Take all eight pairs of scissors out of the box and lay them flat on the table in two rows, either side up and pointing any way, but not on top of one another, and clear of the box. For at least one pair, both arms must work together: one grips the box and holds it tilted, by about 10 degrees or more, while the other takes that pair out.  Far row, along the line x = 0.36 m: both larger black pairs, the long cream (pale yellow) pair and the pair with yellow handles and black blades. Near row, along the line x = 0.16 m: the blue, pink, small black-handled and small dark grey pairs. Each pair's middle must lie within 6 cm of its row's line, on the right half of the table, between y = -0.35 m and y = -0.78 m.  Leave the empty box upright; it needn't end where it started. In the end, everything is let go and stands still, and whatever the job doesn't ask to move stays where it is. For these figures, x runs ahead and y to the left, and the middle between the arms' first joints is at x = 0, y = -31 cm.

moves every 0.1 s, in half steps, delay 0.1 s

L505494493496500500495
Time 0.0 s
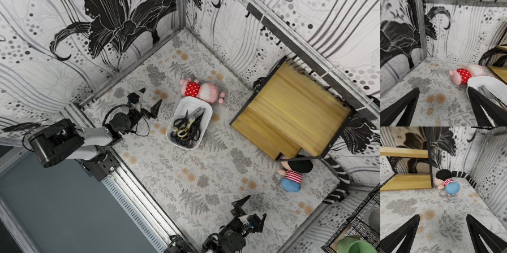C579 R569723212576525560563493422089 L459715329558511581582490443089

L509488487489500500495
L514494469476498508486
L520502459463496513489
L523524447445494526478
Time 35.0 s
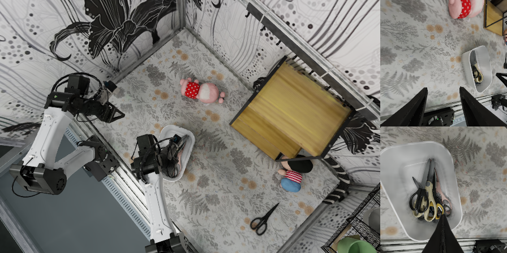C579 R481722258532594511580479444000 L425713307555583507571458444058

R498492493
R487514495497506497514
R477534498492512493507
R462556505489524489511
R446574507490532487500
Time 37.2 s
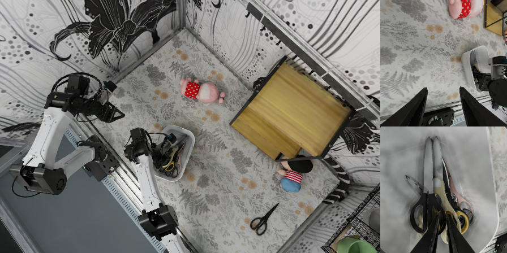C579 R473741261540592498567469432018 L425713307555583507571458444058

R504488491
R503488493
R503490493
R501492496
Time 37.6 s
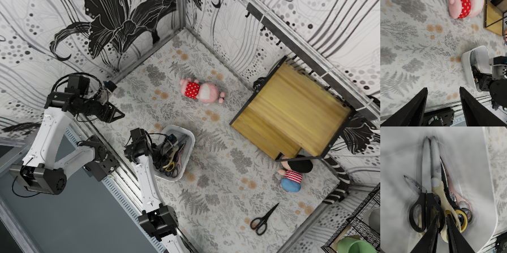C579 R473740260540592497566469431018 L425713307555583507571458444058

R501492496
R501494498
R501494498
R501494498
R501494498
R501494498
R503494499
R501492498
R501494498
R501494498
R501494498500500500483
R501494498500500500483
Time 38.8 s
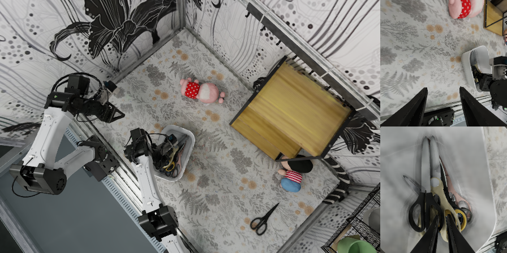C579 R474740260540592497565469431013 L425713307555583507571458444058

R501494498500500500492
R499500504502498501495
R499500504502498501495
R499500504502498501495
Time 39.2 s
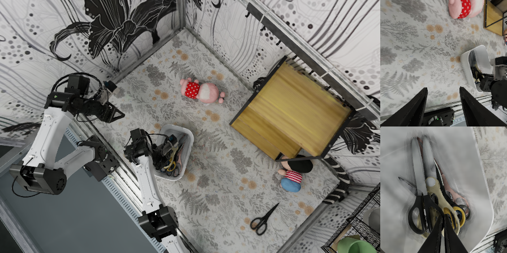C579 R474739260541591496565468431006 L425713307555583507571458444058

R499500504
R499500504
R499500504
R499500504
R499500504
R499500504
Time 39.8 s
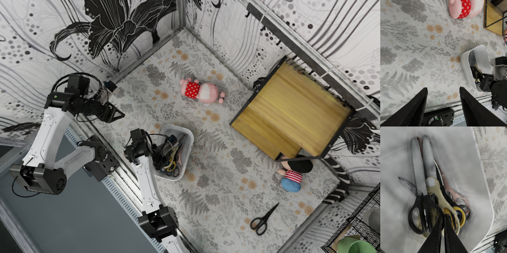C579 R474739260541591497565468431006 L425713307555583507571458444058

R499500504
R499500504
R499500504
R499500504
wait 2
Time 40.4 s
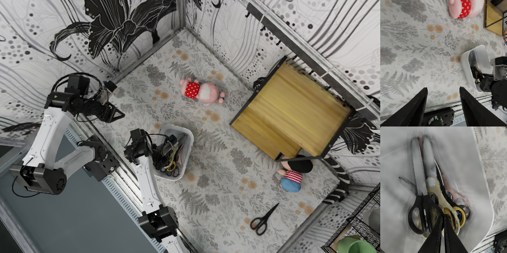C579 R474740260541591497565468431006 L425713307555583507571458444058

hold
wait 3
R506468496502500501495
R510436491506500502495
R513422488506500502495
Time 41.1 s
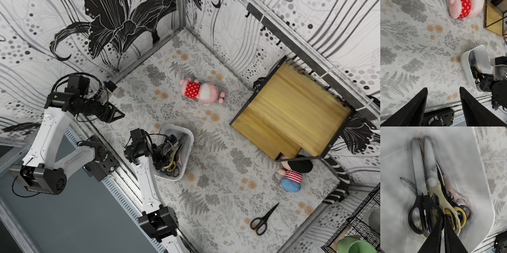C579 R474739260540591498565469431006 L425713307555583507571458444058

R519418484
R523434479505500504495
R524448477506500507495
R525444473509500510495
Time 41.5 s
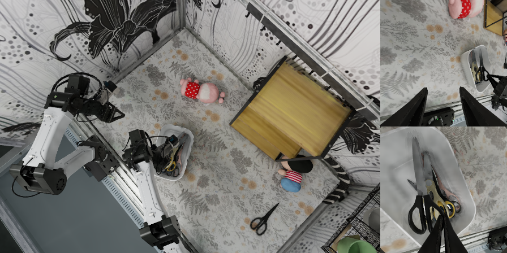C579 R476728258539592502566474430006 L425713307555583507571458444058

R521432478515500512495
R514440486516500513495
R506452490513500511495
R500478496507500509495
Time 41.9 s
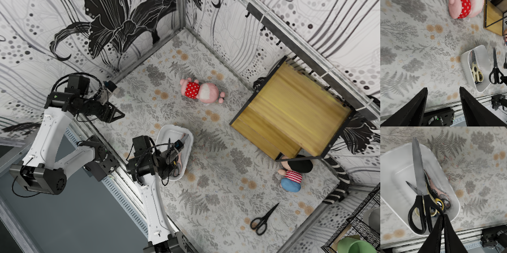C579 R481717254536593508567480428006 L425713307555583507571458444058

R496498500502500507495
R493516502496500505495
R491524501492500503495
R493522502492500503495
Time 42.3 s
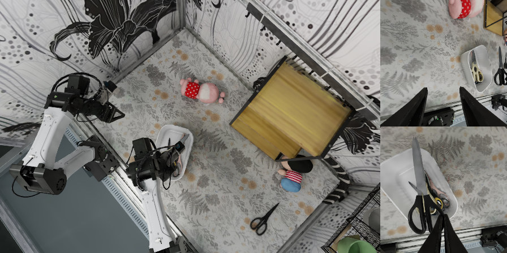C579 R481715253535593510567482428006 L425713307555583507571458444058

R493522502492500503495
R493522502492500503495
R493522502493500502495
R493522502493500502495
R493520502495500502495
R493516502
R493514502
